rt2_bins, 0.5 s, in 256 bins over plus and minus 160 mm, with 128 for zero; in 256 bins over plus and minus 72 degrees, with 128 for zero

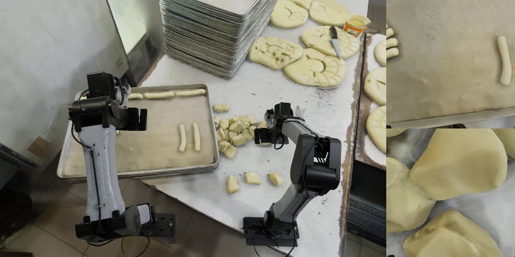R 368 -265 32, 26 3 -97, 2 -100 -2, 94. L 273 269 318, 48 -1 -88, 0 -100 1, 95. Camera -99 45 894, 52 3 -86, 3 -100 -1

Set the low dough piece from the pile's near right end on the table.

0 130 128 124 128 128 128 1 128 128 128 128 128 128 0
